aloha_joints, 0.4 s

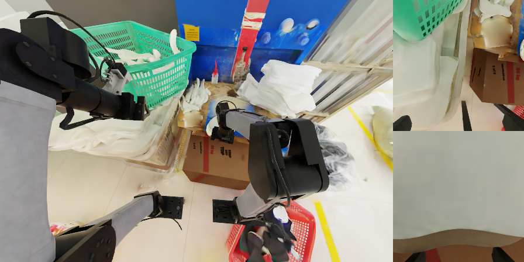R joints 10 104 64 -42 4 21, 332 -117 13, 11 -3 -99, -19 -98 1, 68. L joints 13 76 100 -84 7 12, 274 218 311, 49 0 -87, 0 -100 0, 92. Camera 47 -17 583, 51 7 -86, 6 -100 -4
[0.234, 1.327, 1.737, -1.471, 0.131, 0.208, 1.00, 0.174, 1.823, 1.112, -0.740, 0.062, 0.363, 0.74]

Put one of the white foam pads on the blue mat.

[0.234, 1.327, 1.737, -1.471, 0.131, 0.208, 1.00, 0.185, 1.797, 1.092, -0.721, 0.065, 0.365, 0.74]
